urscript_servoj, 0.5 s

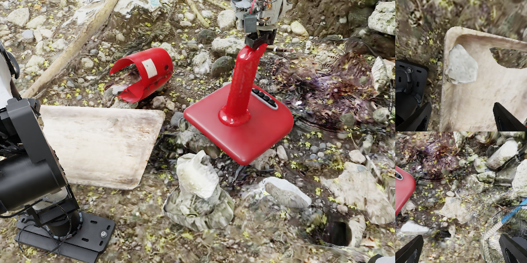R joints -12 76 97 -83 -7 -12, 278 -343 293, 48 2 -88, 1 -100 -1, 95. L joints 46 62 50 -76 -1 -63, 106 419 110, 1 6 -100, 94 33 3, 77. Camera -262 -64 779, 59 17 -79, 28 -96 0
servoj([-0.2122, 1.3322, 1.6965, -1.4494, -0.1155, -0.2046]) # right
rq_move(0) # right
servoj([0.8080, 1.0744, 0.8686, -1.3194, -0.0248, -1.1042]) # left
rq_move(47) # left

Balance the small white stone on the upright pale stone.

servoj([0.9032, 1.0865, 0.8306, -1.2434, -0.0377, -1.0252]) # left
rq_move(50) # left
